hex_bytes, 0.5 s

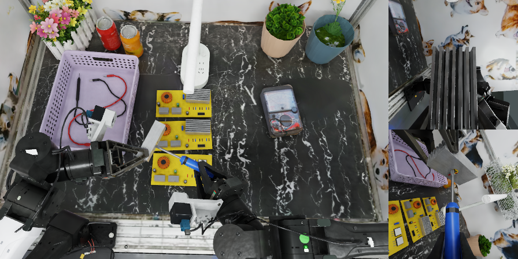R 25 581 129, -53 31 79, 32 -79 52, 17. L -96 573 159, 98 6 19, 9 -99 -15, 45. Camera 895, 2 94 35, 100 -2 0

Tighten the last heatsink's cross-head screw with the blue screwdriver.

8047FF7FE800802802FFF800800800800800800FE6
